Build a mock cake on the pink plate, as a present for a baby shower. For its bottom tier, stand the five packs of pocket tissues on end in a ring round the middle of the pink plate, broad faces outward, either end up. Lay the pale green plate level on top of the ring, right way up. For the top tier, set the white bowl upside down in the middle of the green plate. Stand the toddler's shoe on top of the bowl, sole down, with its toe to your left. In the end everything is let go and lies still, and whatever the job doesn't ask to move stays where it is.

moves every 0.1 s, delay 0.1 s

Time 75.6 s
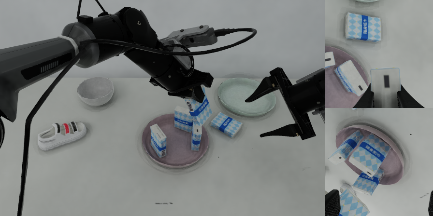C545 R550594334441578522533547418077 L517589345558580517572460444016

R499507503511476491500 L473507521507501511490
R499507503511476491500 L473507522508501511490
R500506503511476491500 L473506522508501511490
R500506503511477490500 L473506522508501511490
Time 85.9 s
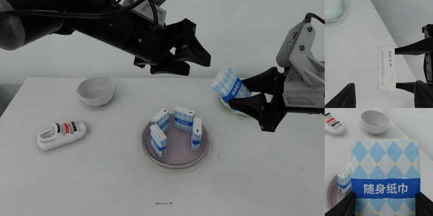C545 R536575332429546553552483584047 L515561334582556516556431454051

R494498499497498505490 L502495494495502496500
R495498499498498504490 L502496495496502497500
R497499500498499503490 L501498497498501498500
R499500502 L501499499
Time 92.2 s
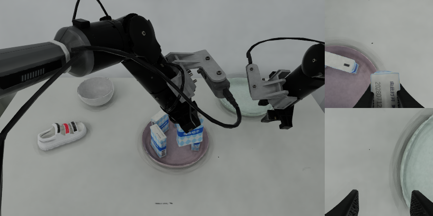C545 R569613359490594534502466594046 L515592329549587507523494403016

R509490518510496490500 L495509502504503505490
R508487517510496491500 L495508503503502504490
R507485515510497493500 L496506503503501503490
R506484514510497494500 L497505503502500503490
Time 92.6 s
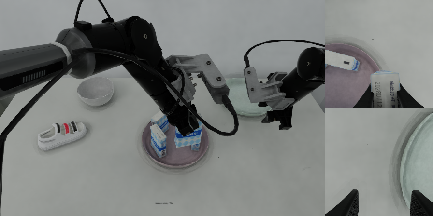C545 R570615360494594534500466594046 L514593328548588507521497402016

R505483514510497494500 L497506503502500503490
R505484514510497494500 L497505503502500503490
R505484514509497494500 L498505503
R504485512508497496500 L499504502
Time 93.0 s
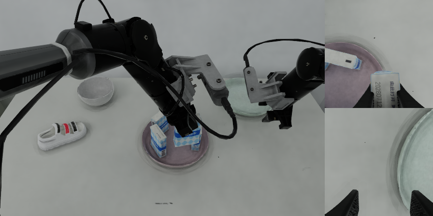C545 R570614362495593537498463593046 L514593329546588509520499402016

R503487508506498497500 L499503501
R501490505504499498500 L500503500
R501494502 L500502500
R500497501
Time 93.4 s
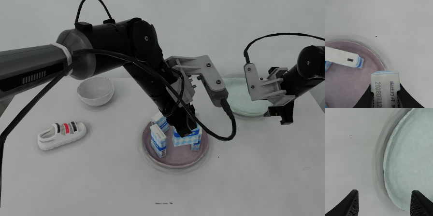C545 R571611363497591541495459591046 L513594329546589509520500402016

hold
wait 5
L500503501
L500505501
L500515503500500501490
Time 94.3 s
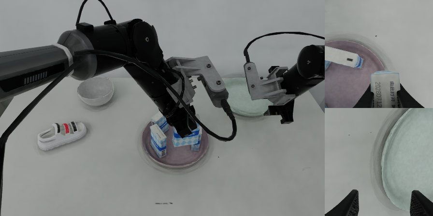C545 R571611364497591541496459591046 L513594329545589509521499402016

L499525505
L498533508
L498537511500500501490
L497536513
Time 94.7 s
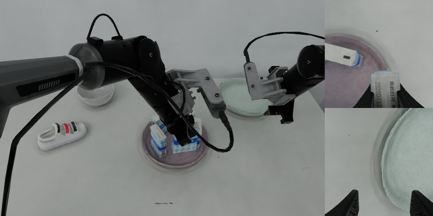C545 R571611364497591541496459591046 L514604330544590508520499402016

L496533515
L496527512
L497522509
L497514506
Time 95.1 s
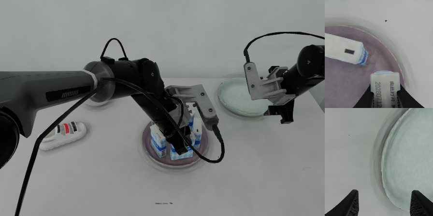C545 R571611364497591541496459591046 L513615334543590509522499402016

L498508504
L498503502
L498500501
L497499501
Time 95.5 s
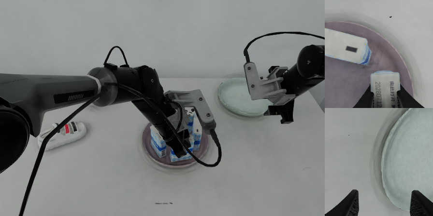C545 R571611364497591541496459591046 L513618335544590509521499402016

L497499500
L497500500
hold
L499499501
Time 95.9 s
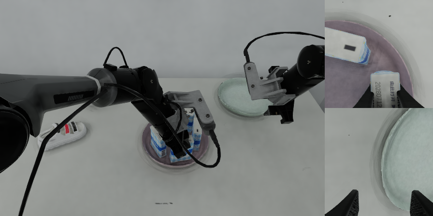C545 R571611364497591541496459591046 L512618335544590508521499402016

L499500501
L500501500
L500503500
L500503500
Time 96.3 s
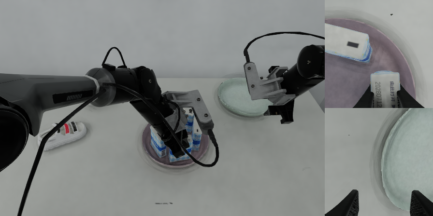C545 R571611364497591541496459591046 L512618335544589509521499402016

L501502500
L501502500500500500540
L500502500500500500540
L500502500500500500538
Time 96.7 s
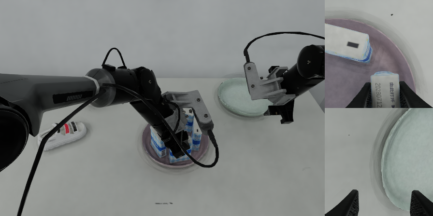C545 R571611364497591541496459591046 L512618335544589509521499402043

L500502499499500500519
L500499499499500501505
L500496499
L500484499
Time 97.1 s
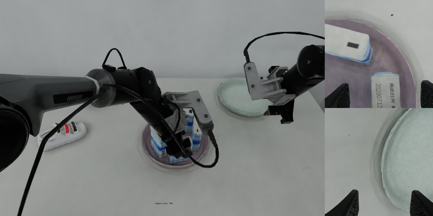C545 R571611364497591541496459591046 L512619335544589509521499402062

L500473499
L493465500
L486460502501499501500
L473468505501497503506
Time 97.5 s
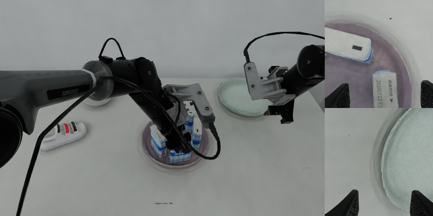C545 R571611364497591541496459591046 L511611335544590508521499402062

L462478508501495505506
L460486509501495505500
L457491508501495506505
L456494506500495506505
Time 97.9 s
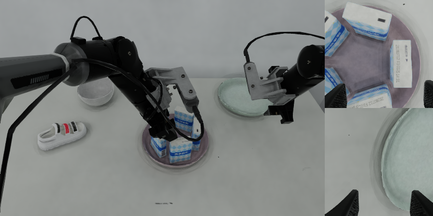C545 R571611364497591541496459591046 L499605339539591512527502404069

L455495506500495507500
L468496503500497505500
L467496504500497505505
L463497505500497506505
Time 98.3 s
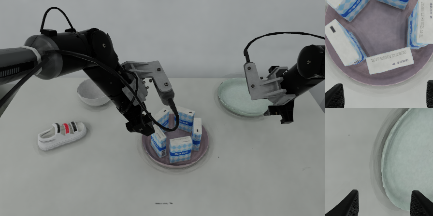C545 R571611364497591541496459591046 L487603341534593515533503405073

L457497506500497507500
L466498504500498506500
L466501503499497506505
L463503504499497506505
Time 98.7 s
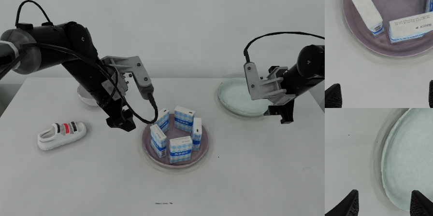C545 R571611364497591541496459591046 L476602344529594517536506407077

L457504505498496506500
L466504503499497505500
L466506503498497506505
L463509504498497506505
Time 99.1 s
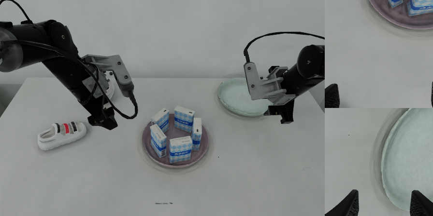C545 R571611364497591541496459591046 L464603346524595518541507409082

L458511505498496507500
L465510504498497506500
L465513503497497506505
L462515504496497507505
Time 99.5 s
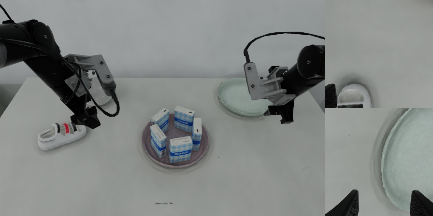C545 R571611364497591541496459591046 L453605348519596519545509411086

L460516505496497507500
L465513505497497506500
L469509504498498505500
L473507504498499505500
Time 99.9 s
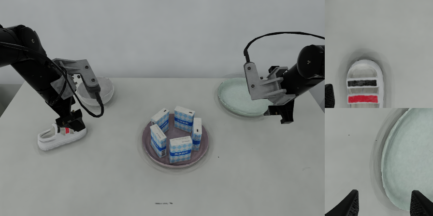C545 R571611364497591541496459591046 L442609350514597518549509413088

L476507504498499505500
L478507503498499505500
L481506501498499504500
L484505501498499504500
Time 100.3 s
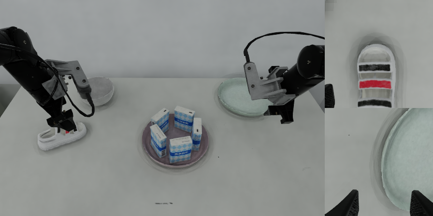C545 R571611364497591541496459591046 L436610351511598518550510414088

L486504501498500503500
L489503501498500503500
L489503500498500503505
L489503499498500503505
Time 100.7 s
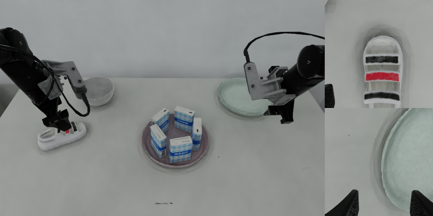C545 R571611364497591541496459591046 L434611352510598518551510415090

L487504499498500503500
L489503499498500503500
L492502499498501503500
L494502499498501503500
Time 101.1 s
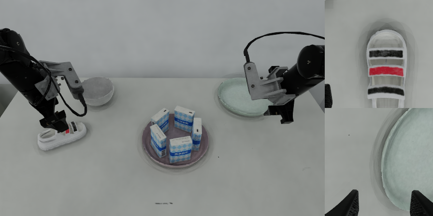C545 R571611364497591541496459591046 L432611352509598518552510415092

L495502498498501503500
L496502498498501502500
L496502498498501502500
L497501498
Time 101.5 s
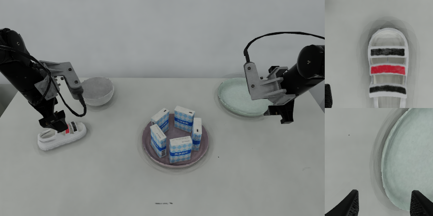C545 R571611364497591541496459591046 L431612352508598517551510415092

L497501498
hold
hold
hold
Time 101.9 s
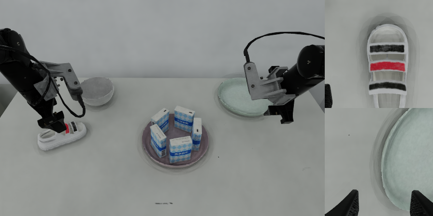C545 R571611364497591541496459591046 L430612352507598516551510414092

hold
L500502500499500500500
L500504500
L501511501495500500500
L502518501492500500500
L503525501491499500500
L503529499491499500500
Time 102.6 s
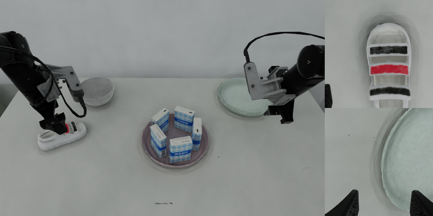C545 R571611364497591541496459591046 L430617353507599510551505414092

L503528499494499500500
L504526500497499500500
L504520501
L505517501
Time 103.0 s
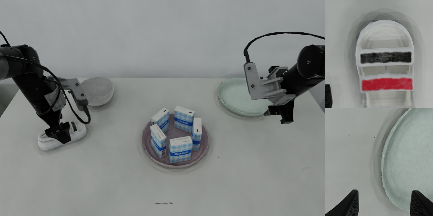C545 R571611364497591541496459591046 L430626352507600504551500414092

L505512500
L505507499
L505504498
L504502498
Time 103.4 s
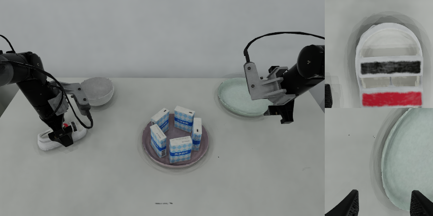C545 R571611364497591541496459591046 L430629353507600504551500414092

L504502498
L504501498
L504501498499500500460
L504501498499500500460
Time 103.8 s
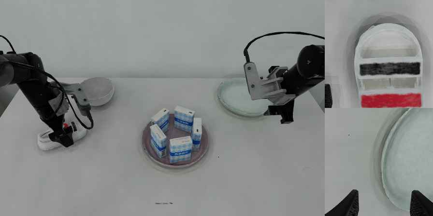C545 R571611364497591541496459591046 L430629353507600504552500414078

L502500499500500500460
L501500499500500500469
L500497498500500500478
L500494497500500500478
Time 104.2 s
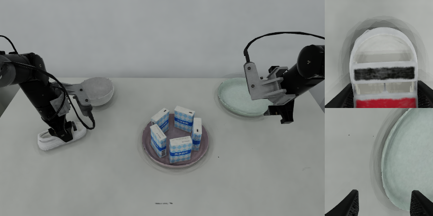C545 R571611364497591541496459591046 L431629353507600504551500414051

L501484493500499500478
L501474489
L505471488500494499490
L508473487500490499490
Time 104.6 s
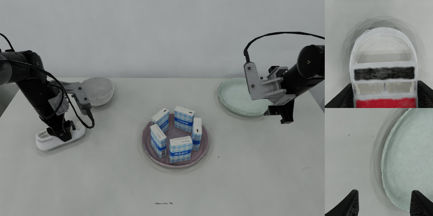C545 R571611364497591541496459591046 L431624350507600505554500416051

L513483487499484499490
L516491488499480499490
L517496489500478499490
L517497491500477499490
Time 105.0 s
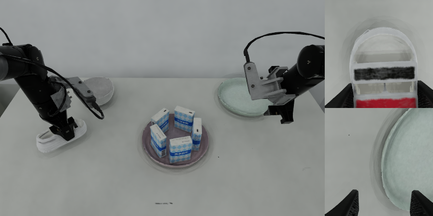C545 R571611364497591541496459591046 L437621345507600503570498428051

L517497494501476500490
L517497495502476500490
L517498494502476500490
L516498494502476500490
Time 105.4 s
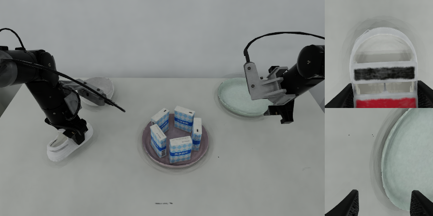C545 R571611364497591541496459591046 L443621342505600504586498450051

L516498495502476500490
L516498495502476500490
L516498495502477499490
L516498495502477499490
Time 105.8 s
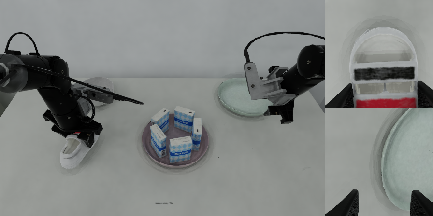C545 R571611364497591541496459591046 L449622338503600505597499475051

L516499495502477500490
L516499495502477500490
L516499495501477500490
L515499495501477500490
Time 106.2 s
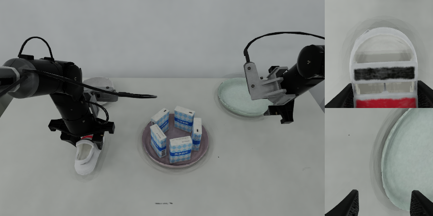C545 R571611364497591541496459591046 L455622335501600505600499502051

L509499498502484501490
L508499498502486501490
L507499499502487501490
L508499499502487501490
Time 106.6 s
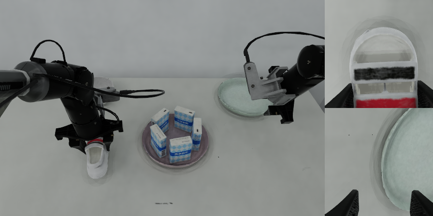C545 R571611364497591541496459591046 L460622333499600505598499521051

L505499500501492501490
L504499500501493501490
L504499500501493501490
L505499499501491501490
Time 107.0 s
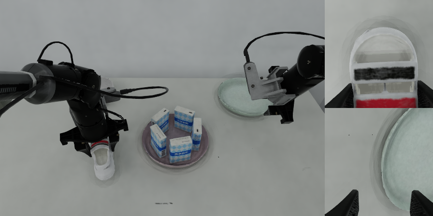C545 R571611364497591541496459591046 L462622332499600506595499532051

L504499499501492501490
L502500500501494502490
L500500500501496502490
hold
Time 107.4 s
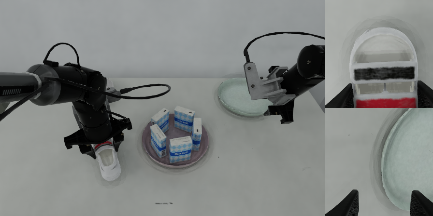C545 R571611364497591541496459591046 L465622331498600506591499541051

L498500501
L497499502
L497499503
L497499502
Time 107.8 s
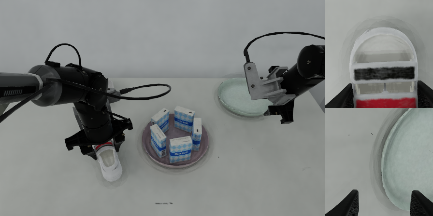C545 R571611364497591541496459591046 L465622331498600506591499542051

L497499502
L498499502
L498499502
hold
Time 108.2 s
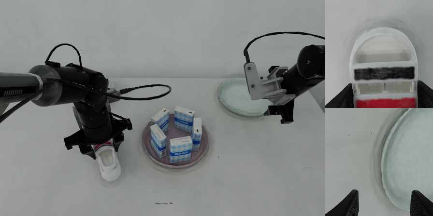C545 R571611364497591541496459591046 L464622331497600506591500541051

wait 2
L500502501
L501504501
L501510501
L501517501
L501520501
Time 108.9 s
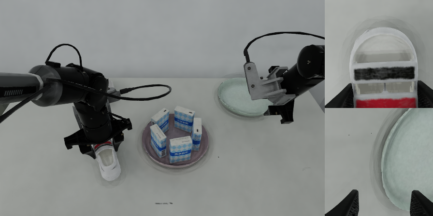C545 R571611364497591541496459591046 L464623332497600507591500541051

L500521499
L500516499
L500512499
L500508499
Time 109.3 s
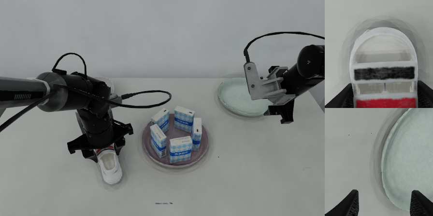C545 R571611364497591541496459591046 L464627332497600507591500541051

L500507498
L500506498499500500540
L500506498499500500540
L500506498499500500534
